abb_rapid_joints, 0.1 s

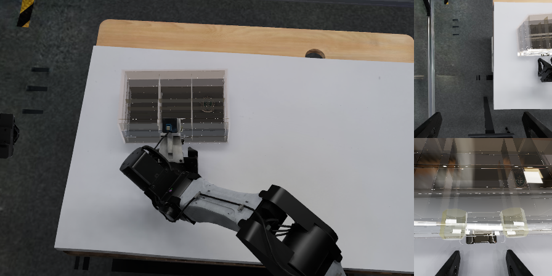R joints 57 130 84 -11 40 42, 372 62 21, 77 1 -64, 3 -100 3, 54. L joints 12 77 96 -83 7 11, 277 350 297, 45 -2 -89, -2 -100 1, 95. Camera -57 -26 1050, 41 2 -91, 5 -100 0
T_ROB_R: MoveAbsJ [56.8,129.7,84.3,-11.3,39.7,41.6], vmax, fine, tool0;
T_ROB_R: g_MoveTo 54.1;
T_ROB_L: MoveAbsJ [12.4,77.0,96.4,-83.4,6.5,11.3], vmax, fine, tool0;
T_ROB_L: g_MoveTo 94.6;

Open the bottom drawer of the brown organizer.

T_ROB_R: MoveAbsJ [55.1,130.7,86.0,-10.0,37.4,39.3], vmax, fine, tool0;
T_ROB_R: g_MoveTo 53.0;
